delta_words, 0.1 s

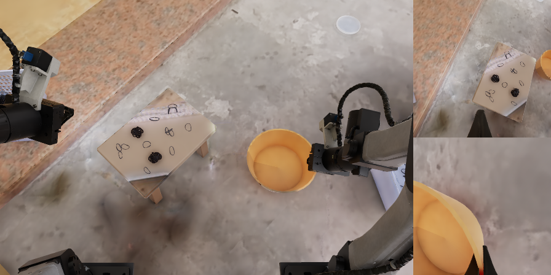R 271 788 294, -25 92 30, 95 29 -8, 3. L -262 526 294, 33 76 56, 93 -15 -35, 0. Camera 862, 0 91 42, 100 0 0

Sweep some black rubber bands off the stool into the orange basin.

R left 25 up 13 near 16 tipaway 2 cw 2 close 3 L right 11 down 8 away 13 tipaway 8 cw 6 tipright 2
